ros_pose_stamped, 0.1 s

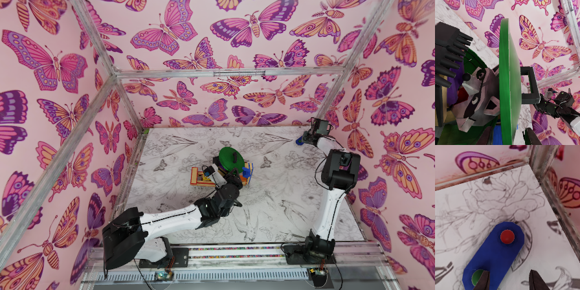R 594 -480 57, 66 -24 -71, -34 -94 0, 35. L 279 7 223, 93 -29 -21, 0 -57 82, 29. Camera -105 73 888, 62 0 -78, -2 -100 -1
right_pose: {position: {x: 0.5943, y: -0.4802, z: 0.0574}, orientation: {x: 0.911, y: -0.160, z: 0.375, w: 0.064}}
right_gripper: {position: 0.0349}
left_pose: {position: {x: 0.2786, y: 0.0075, z: 0.2231}, orientation: {x: 0.730, y: 0.264, z: 0.501, w: 0.383}}
left_gripper: {position: 0.0292}

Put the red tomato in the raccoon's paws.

right_pose: {position: {x: 0.6098, y: -0.4851, z: 0.0491}, orientation: {x: 0.911, y: -0.160, z: 0.375, w: 0.064}}
right_gripper: {position: 0.0344}
left_pose: {position: {x: 0.2767, y: 0.0073, z: 0.2233}, orientation: {x: 0.726, y: 0.266, z: 0.498, w: 0.392}}
left_gripper: {position: 0.0296}
